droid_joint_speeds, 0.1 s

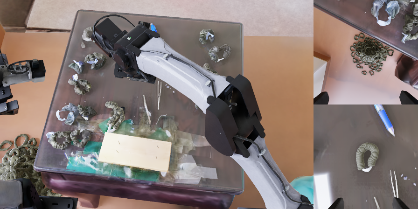R joints 51 140 132 -67 22 56, 380 67 90, 42 -5 -90, -14 -99 -1, 62. L joints 14 80 71 -72 2 81, 253 372 158, 13 0 -99, -91 -39 -12, 92. Camera -88 -7 843, 44 3 -90, 5 -100 0

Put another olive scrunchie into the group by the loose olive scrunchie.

[0.00, -0.02, -0.06, 0.03, -0.01, 0.00, 0.32, 0.00, 0.00, 0.00, 0.00, 0.00, 0.00, 0.00]
